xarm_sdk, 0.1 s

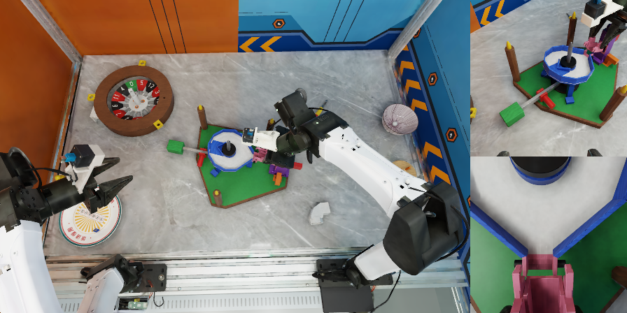R 314 -80 111, 11 39 -91, 98 -21 3, 34. L 225 259 271, 54 -71 -44, -79 -61 2, 48. Camera 33 21 837, 36 -1 -93, -3 -100 0
right.set_servo_cartesian([314.3, -80.4, 111.5, 178.1, -23.9, 78.5])
right.set_gripper_position(316)
left.set_servo_cartesian([224.9, 259.0, 271.4, 177.8, -63.8, -50.2])
left.set_gripper_position(444)

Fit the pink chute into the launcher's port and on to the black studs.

right.set_servo_cartesian([308.6, -74.8, 115.3, 179.4, -25.6, 84.4])
right.set_gripper_position(285)
left.set_servo_cartesian([225.0, 259.2, 271.7, 178.0, -63.8, -50.4])
left.set_gripper_position(440)
